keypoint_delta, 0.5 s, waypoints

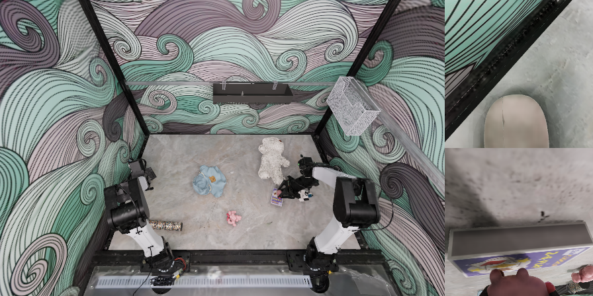R 294 836 407, -57 82 -1, -17 -13 -98, 38. L -432 840 503, -44 72 54, 78 -1 63, 78. Camera 881, 0 76 64, 100 0 0

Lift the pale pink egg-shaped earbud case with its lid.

R500504498499499494500500503 L495526512487501499490499482
